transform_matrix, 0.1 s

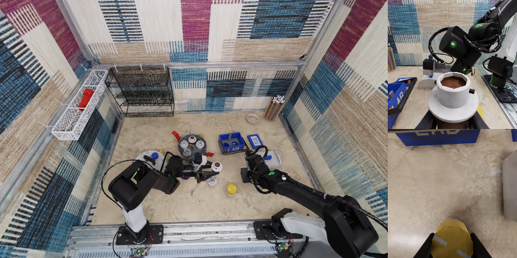R 258 -214 46, 53 7 -84, 10 -100 -2, 42. L 222 -39 175, 0 -100 5, -100 0 0, 36. Camera -113 60 882, 63 -1 -78, -3 -100 -1
right matrix: 0.839 0.097 0.535 0.258 0.072 -0.995 0.068 -0.214 0.539 -0.018 -0.842 0.046; gripper: 0.042
left matrix: -0.002 -1.000 0.000 0.222 0.051 0.000 -0.999 -0.039 0.999 -0.002 0.051 0.175; gripper: 0.036

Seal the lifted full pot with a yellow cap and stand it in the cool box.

right matrix: 0.735 0.425 0.528 0.246 0.344 -0.905 0.250 -0.185 0.584 -0.002 -0.812 0.119; gripper: 0.027
left matrix: 0.000 -1.000 0.000 0.222 0.050 0.000 -0.999 -0.039 0.999 0.000 0.050 0.175; gripper: 0.022
